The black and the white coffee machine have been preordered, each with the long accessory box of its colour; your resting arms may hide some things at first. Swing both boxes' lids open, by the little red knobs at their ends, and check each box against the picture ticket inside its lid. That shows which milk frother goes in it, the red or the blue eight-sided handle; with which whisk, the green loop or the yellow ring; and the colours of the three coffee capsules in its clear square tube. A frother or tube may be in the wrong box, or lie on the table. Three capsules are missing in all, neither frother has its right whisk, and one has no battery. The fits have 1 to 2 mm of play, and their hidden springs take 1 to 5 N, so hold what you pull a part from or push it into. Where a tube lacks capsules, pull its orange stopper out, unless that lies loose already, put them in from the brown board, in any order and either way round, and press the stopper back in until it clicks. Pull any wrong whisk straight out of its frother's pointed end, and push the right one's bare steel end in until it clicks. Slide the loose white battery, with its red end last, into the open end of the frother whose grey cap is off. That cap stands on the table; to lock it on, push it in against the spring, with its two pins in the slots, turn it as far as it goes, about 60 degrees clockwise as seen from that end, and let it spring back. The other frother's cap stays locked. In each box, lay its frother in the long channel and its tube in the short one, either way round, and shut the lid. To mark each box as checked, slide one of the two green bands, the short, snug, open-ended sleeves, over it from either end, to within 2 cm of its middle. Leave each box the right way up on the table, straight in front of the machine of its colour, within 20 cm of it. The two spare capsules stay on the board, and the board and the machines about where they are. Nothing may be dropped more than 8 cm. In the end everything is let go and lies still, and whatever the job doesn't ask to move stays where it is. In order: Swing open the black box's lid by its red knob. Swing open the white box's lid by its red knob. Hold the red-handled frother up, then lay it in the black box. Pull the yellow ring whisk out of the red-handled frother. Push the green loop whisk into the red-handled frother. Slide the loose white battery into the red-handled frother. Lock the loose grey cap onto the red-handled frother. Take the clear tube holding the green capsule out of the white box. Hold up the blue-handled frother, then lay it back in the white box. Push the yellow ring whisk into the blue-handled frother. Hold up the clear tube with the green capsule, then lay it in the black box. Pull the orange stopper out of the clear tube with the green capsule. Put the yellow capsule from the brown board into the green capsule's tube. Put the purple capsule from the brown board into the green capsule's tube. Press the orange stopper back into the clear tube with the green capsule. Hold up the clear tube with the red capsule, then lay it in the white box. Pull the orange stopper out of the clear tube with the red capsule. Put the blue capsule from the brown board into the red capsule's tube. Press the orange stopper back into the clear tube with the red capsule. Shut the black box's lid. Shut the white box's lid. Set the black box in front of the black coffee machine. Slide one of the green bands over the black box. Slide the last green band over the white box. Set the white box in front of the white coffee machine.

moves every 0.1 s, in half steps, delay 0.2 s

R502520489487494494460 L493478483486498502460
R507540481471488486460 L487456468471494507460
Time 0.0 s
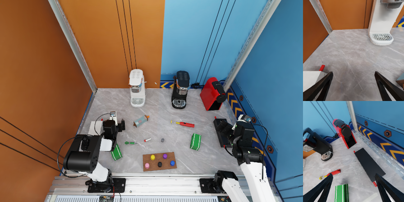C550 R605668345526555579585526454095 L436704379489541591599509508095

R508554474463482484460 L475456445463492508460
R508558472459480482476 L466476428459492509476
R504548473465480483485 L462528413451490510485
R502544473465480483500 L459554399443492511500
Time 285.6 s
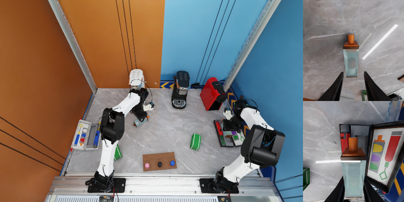C550 R621701356507599508600493498036 L480707379502600499558498418047

R552514482487504472490 L494498513
R548512482487504472490 L496498511
R542506483490502475490 L497498509
R535500488493502479490 L501496508
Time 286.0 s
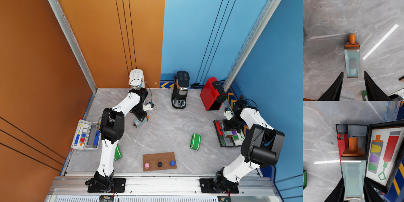C550 R623703355510599506599490497036 L479707380502600499558498418047

R527496490493502483490 L503496506
R521496491494500487490 L503496506
R513498494494500491490 L503496504
R507498495497500494490 L502496502
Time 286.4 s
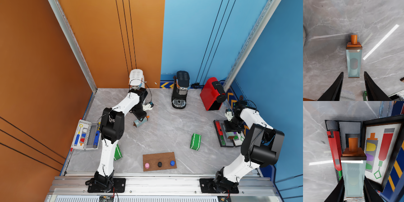C550 R627703355517598504598483497036 L479707380502600500558499418047

R504498497
hold
hold
hold
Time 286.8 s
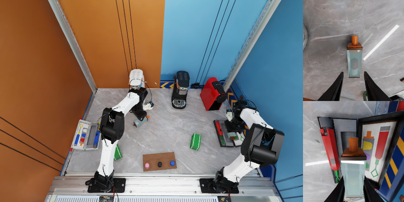C550 R628703354520598503598480497036 L479707381502600500558499418047

hold
R496508503 L500500500500500500510
R496518503504498501490 L500500500500500500510
R497524505 L500500500500500500506
R497530507
R498522511506498501490 L500508498
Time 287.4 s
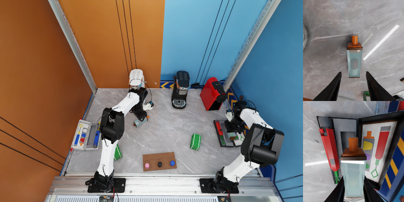C550 R628705353520598502598480497036 L479707381502600500558499418056

R498520512506500501490 L499514496
R498518511 L499522496
R498516511 L497528492
R495516509 L497530492
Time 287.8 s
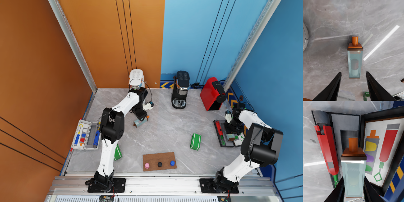C550 R628707354520598503598480497036 L479708381502600501558500418056

R493516505 L497530492
R493514505 L497524494
R493510505 L499522494
R491508506 L499522496
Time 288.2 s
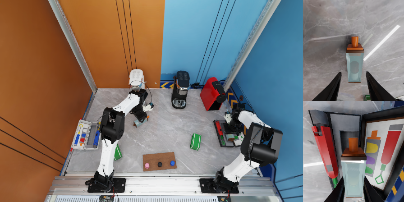C550 R628709354521598504598479497036 L479711381502600501558500418056

R491506506 L497524494
R488506504 L497528492
R487506506 L496530490
R487506506 L496530490
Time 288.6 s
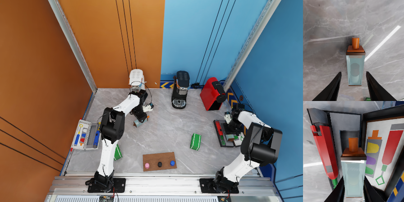C550 R628709354521598504598479497036 L479713381503600502558500418056

R487504506 L496524490
R491504506 L497518492
R491504506 L496516490
R490504504 L496516490
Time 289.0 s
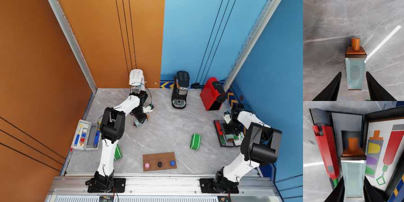C550 R627709354521598504598480498036 L479715381503600502558500418056

R490504504 L496512490
R492504503 L497508494
R495500505
R497500505
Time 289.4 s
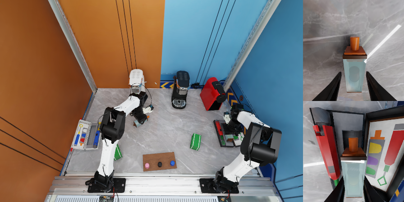C550 R626710354520598504598480497036 L479716380502600501558499418056

hold
hold
hold
hold
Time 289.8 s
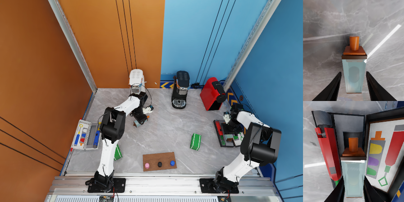C550 R626710354520598505598480496036 L479716380502600501558499418056

hold
R500502500 L500498500500500500460
R500506500 L500498500500500500460
R500508500 L500498500500500500461
R498510502 L500498500500500500464
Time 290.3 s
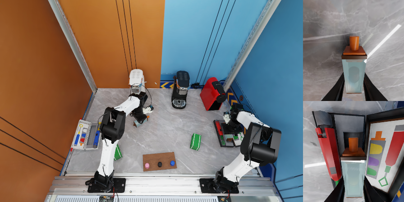C550 R626710354520598505598480496036 L478717380502600500558499418037

R498510502 L500480500500500500464
R498512502 L500466500500500500464
R498512500 L500458500
R498512500499498504490 L502452502
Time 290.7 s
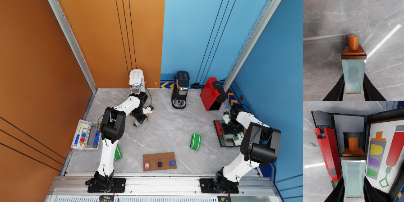C550 R626711355521598505598480496036 L478716380502600500558499418037

R498510500 L503450504
R498510500499498506490 L500452502
R498510498499498506490 L500454502
R498508498497498509490 L502454502
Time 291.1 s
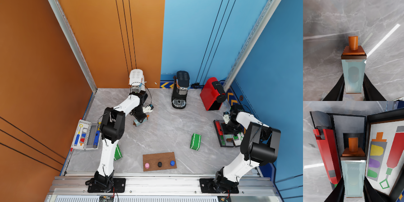C550 R626711355521598506598480496036 L478713380501600499558498418037

R496508499497498509490 L502456502
R496510499498498511490 L503460504
R498508500500498512490 L503464504506500497490
R498508502500498514490 L503466506506500497490
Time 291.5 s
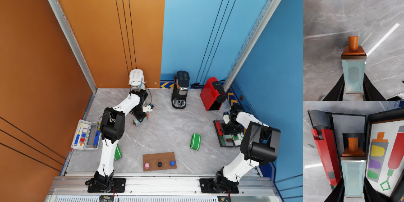C550 R626712355518598505598482496036 L478711379501600498558498418037

R500508502500498514490 L503468506506500497490
R498508500498498511490 L503468506506500497490
R498508500499498506490 L503468506508500497490
R498506500 L503470506508500499490
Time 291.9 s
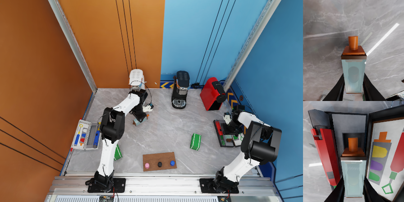C550 R627713355513599506599488496036 L478710379501600498558498418037

R500506500 L501474504506500499490
R500506500 L503476504
R500506500 L503480504
R500506500 L502490502
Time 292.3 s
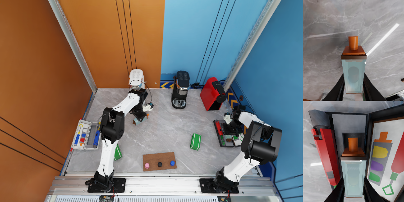C550 R627713355512599506599488496036 L478707380502600500558499418037

R500506498
R502506498
R502506498 L498504500
R502506498 L500504500
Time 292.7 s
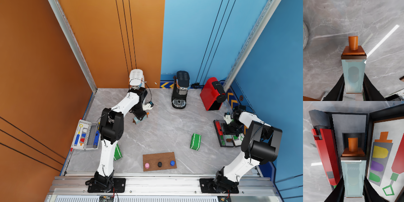C550 R627713355511599506599489496036 L478706380502600501558500418037

R500506498 L500504500
R500506498 L500504500
R502506498
R502506498
R502506498
R502506498
R502506498
R502506498
R500506500
R500506498
R502506498
R502506498
R502506498
R500506498
R502506498498498500514 L507482491501506494490
R502506498498498500509 L512460484502512488490
R502506498498498500509 L516442475503516481490
R499506496 L519428469504520477490
R495478495498502498500 L523436464502522473490
R493450495 L522452462500524474490
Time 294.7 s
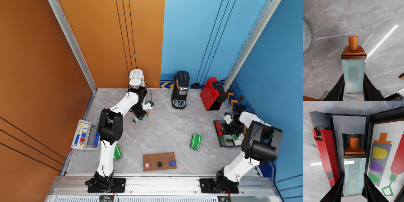C550 R627713355511599507599489497045 L480701379506600503554499416037

R483424497499510504500 L520472462498524474490
R477400496500516512500 L519482467498522474490
R478410491500516512500 L517484477500518478490
R452424481498518514500 L520480487504516477490
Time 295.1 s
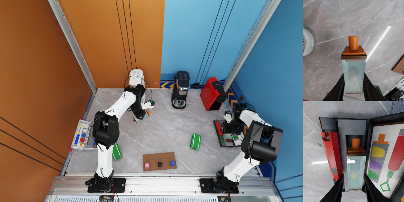C550 R625707357508600506600492496045 L481695374516599502545494411037

R431440475495518517500 L522480488504516477490
R413444474495520519500 L522482486504516475490
R408442480497520519500 L522482484504516475490
R410442482501522516500 L522484484504518475490
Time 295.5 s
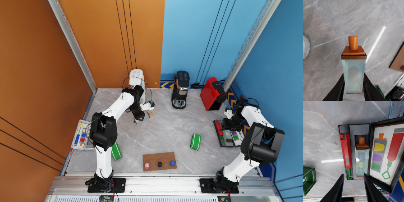C550 R615699356497600503599503490045 L483694371524597501537492408037

R410444484501522516500 L524482486506518475490
R439454486500520510500 L523482490504514477490
R439454486500520512500 L521482491504514477490
R435454486500520512500 L521482491506514477490
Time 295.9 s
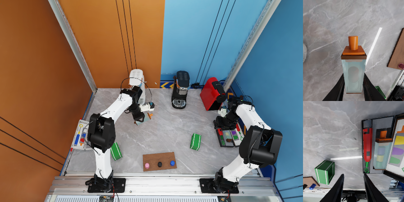C550 R603695355489599503598511486045 L484693369529596500532490406037

R421448486502520514500 L522482484506516475490
R440452489504516510500 L520482489505512479490
R440452489504520510500 L522480488504512477490
R436452490502520512500 L522482488504514475490
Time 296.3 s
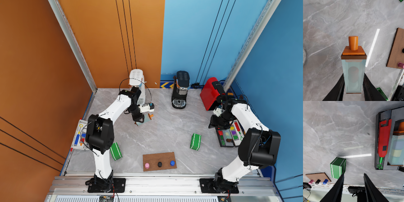C550 R591691354481598502596519479045 L485693367535594499526489404037

R421450488500520514500 L522482484504516475490
R440454489502516510500 L520480489504514477490
R442454489502520512500 L522480488504514477490
R437454488502520512500 L524480486504514475490
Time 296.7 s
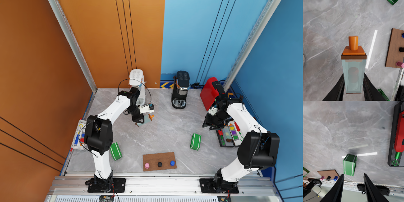C550 R580688354475597502594525475045 L486692366539592498521489403037

R423448488502522514500 L523480482504516473490
R440454491504516512500 L522480486504512477490
R442452495504520512500 L522478486504514475490
R439452496504520514500 L524478486504514475490
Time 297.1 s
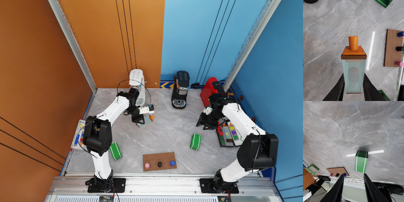C550 R568684352468595501590531469045 L487691364545589496515489402037

R424448496505522515500 L523478482504516473490
R439454498506516511500 L522480484504512475490
R439452502508518513500 L522478484504514475490
R436450504508520515500 L524478484504514473490
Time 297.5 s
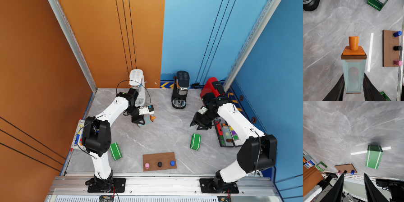C550 R558681350462592500586536463045 L488691363550587495509489401037

R423446502507522517500 L524478484504516473490
R440450504508518515500 L522480486504514475490
R440448506508520515500 L522478484504514475490
R436446506508520515500 L523476482504514473490
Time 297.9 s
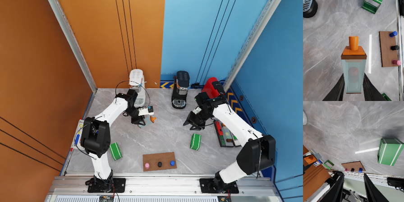C550 R548679350457590501582540459045 L489690362553584493504490401037

R422442506509522519500 L523474480503516471490
R440446506511518516500 L522476484504514473490
R440448508509520517500 L524476484504514473490
R437444510509520517500 L523478482504514473490
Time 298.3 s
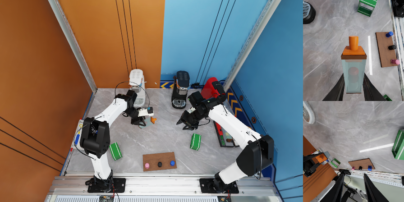C550 R536675349451587503576545454045 L490690360558581491498491400037

R420438509509522521500 L525476480503516471490
R439446510511518516500 L521476482502512473490
R437454512509520517500 L521476482503514471490
R436456516507520517500 L521478480503514471490
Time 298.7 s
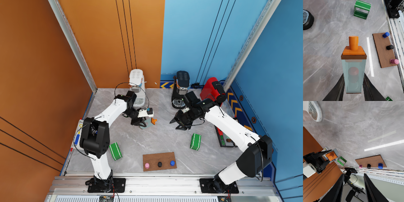C550 R526671348445584505571550450045 L491689358562578489492492401037

R430456517509520517500 L523478480503514471490
R442462517508516515500 L521478482502512473490
R457482523510516511500 L522482484502512473490
R470494527509514507500 L522488484501514471490
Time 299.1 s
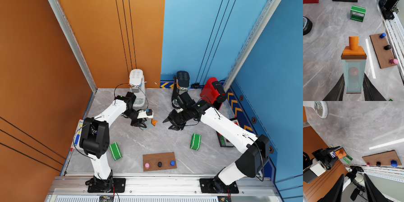C550 R516669347440580507566554447045 L492690357565575486487493401037

R474502526511512504500 L519492483501512471490
R477506522511510502500 L520494485502512473490
R485506521510510500500 L518494487500510476490
R489504520508510499500 L518494489500510476490
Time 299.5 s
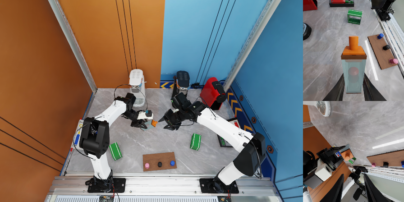C550 R511670348438578509562556445045 L493690355568571484482495402037

R493506517508510499500 L518498489500510474490
R493506517508508499500 L518504485498510474490
R492506515508508499500 L520506485496512474490
R494504515508508499500 L520506487496510476490
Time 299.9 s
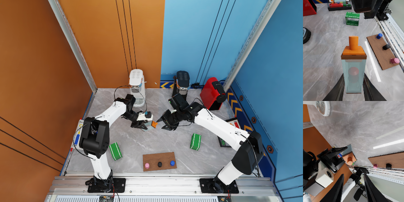C550 R509672349438578509562556445045 L493691354571569483478499402037

R496502515508508499500 L518504489495508479490
R500498512508508499500 L515502490493504481490
R502496512508508499500 L515500492493504481490
R504496512508508499500 L513498492491502483490
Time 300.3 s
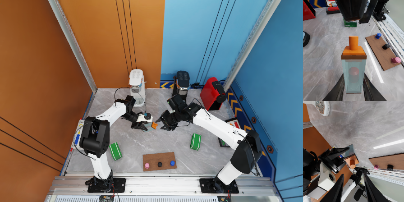C550 R508673350437577509562556445045 L494692354572567482474501403037

R504496512508508499500 L513498492491502483490
R504494510508506499500 L513500492492502485490
R503490506506504501500 L511500492492502487490
R503488504 L509496494494502489490
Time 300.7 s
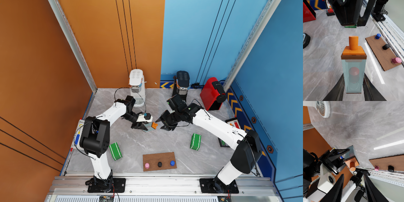C550 R508674350439578512561556444045 L495692353574565481474501403037

R502488500 L508492497496500490490
R502488498 L506494497
R502490498 L502496498
R502494498
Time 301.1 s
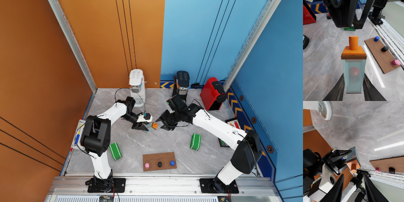C550 R508673351438578514560558445045 L496692353577560479473500404037

R500500498
hold
hold
R494512499500500498488
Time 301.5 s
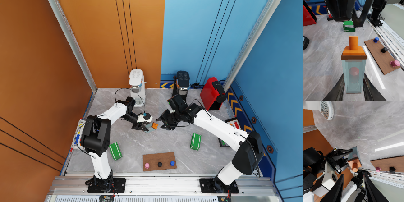C550 R509672351438577514560558445045 L496692352577560478473500404037

R488520500499500496488
R482526501499500496492
R484522503
R487528508
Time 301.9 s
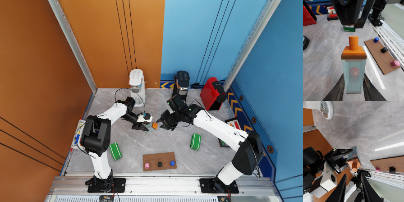C550 R507672350438577514560558446033 L496692352577560478473500404037

R489532510
R487534508
R485536508
R483534507
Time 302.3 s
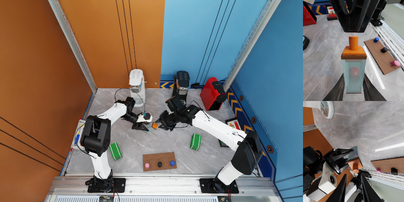C550 R506674351438577515560559446033 L496692352577560478473500404037

R487530508
R491524508
R495520507
R497520505
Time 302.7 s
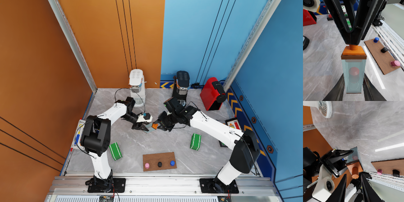C550 R504676351438577515560559446033 L496692352577560478473500404037

R497520505
R497520505
R496518503
R498510502
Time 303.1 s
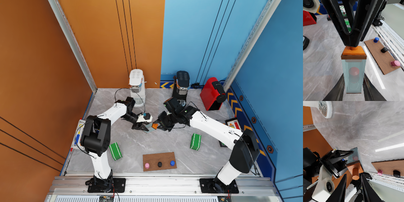C550 R504677351439578515560558445033 L496692352577560478473500404037

hold
hold
hold
R500498500502500500468
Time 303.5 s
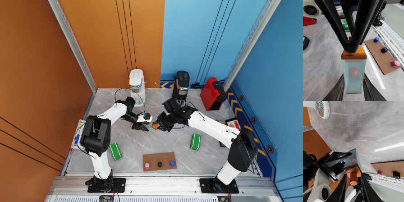C550 R504679351440578514561557445033 L496692352577560478473500404037

R500498500502500500468
R500498500500500500486
R500498500500500500486
R500498500500500500486
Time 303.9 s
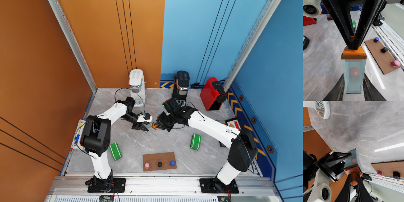C550 R504679352440578514561557445015 L496692353577560479474500404037

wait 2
R504494497
R506490497
R508488497
R512484496
R515478495
R519472493
R527462490
R534454486
R542444485
R550436484 L498506502
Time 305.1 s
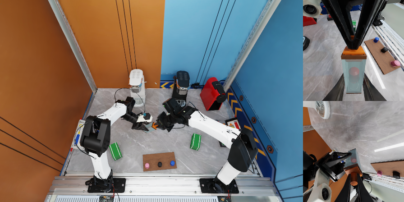C550 R504678351440579514561557445015 L496691352577560479473500404037

R544444487 L494510503
R531462489 L496508503
R515478492 L500506500
R509484494 L502506500
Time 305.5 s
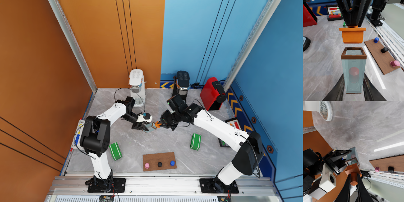C550 R510671350440579515561556444015 L495691353577560479474501403037

R508480497 L504504499
R506480499 L504504499
R504480499 L504504499
R502480500 L502504500
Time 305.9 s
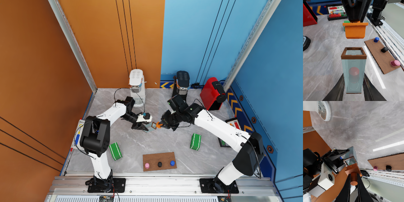C550 R511672349441580514562555444015 L495691353577560479474501403037

R500484498 L502504500
R500492498
hold
hold
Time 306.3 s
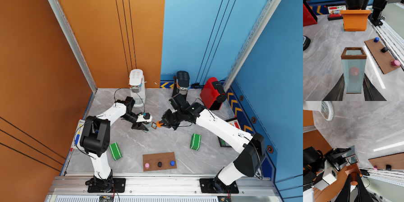C550 R511669349440578514561557446015 L495692353577560479474500403037

hold
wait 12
R512516496502488489490
R525530490503476479490
R536542484505466469490
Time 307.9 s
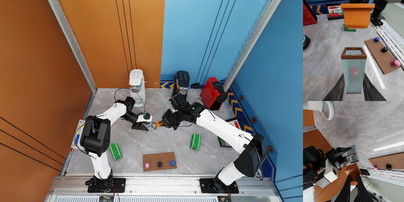C550 R511669349440579514563557447015 L495692353577560479474500403037

R540550481504460463490
R540550481506458461490
R542550483506456461490
R544548483507456458490
